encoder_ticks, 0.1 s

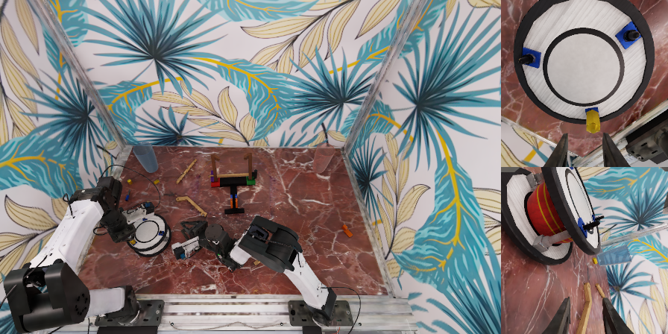R joints 60 129 54 64 0 -70, 269 171 72, 49 85 -18, 40 -3 92, 33. L joints 9 76 60 -72 0 60, 215 339 133, 2 1 -100, -77 -64 -2, 32. Camera -110 -60 911, 63 -2 -78, 0 -100 2
2735,3513,2667,2778,2053,1256,33,2153,2917,2728,1233,2051,2726,32

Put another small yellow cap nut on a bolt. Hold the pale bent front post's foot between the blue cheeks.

2732,3469,2715,2611,2122,1396,34,2225,2956,2771,1241,2059,2676,37
